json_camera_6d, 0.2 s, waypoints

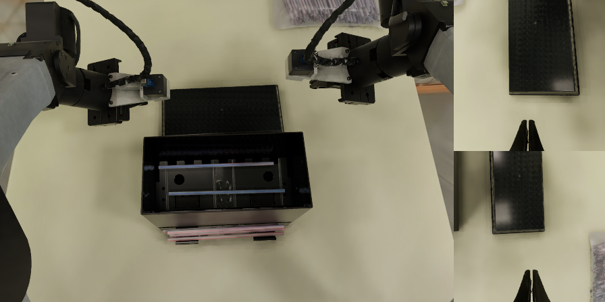R 151 -113 633, -48 9 87, -3 -100 9, 4. L -152 -89 668, 49 3 87, 3 100 -5, 4. Camera 670, 2 -37 -93
{"right": {"position": [0.151, -0.113, 0.633], "rotation": [-0.879, -0.018, -0.477, -0.029, -0.996, 0.090], "gripper": 0.004}, "left": {"position": [-0.152, -0.089, 0.668], "rotation": [0.869, -0.047, -0.493, 0.026, 0.998, -0.049], "gripper": 0.004}}

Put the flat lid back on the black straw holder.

{"right": {"position": [0.139, -0.108, 0.681], "rotation": [-0.818, 0.035, -0.574, -0.076, -0.996, 0.047], "gripper": 0.003}, "left": {"position": [-0.151, -0.079, 0.694], "rotation": [0.871, -0.059, -0.488, 0.040, 0.998, -0.049], "gripper": 0.004}}
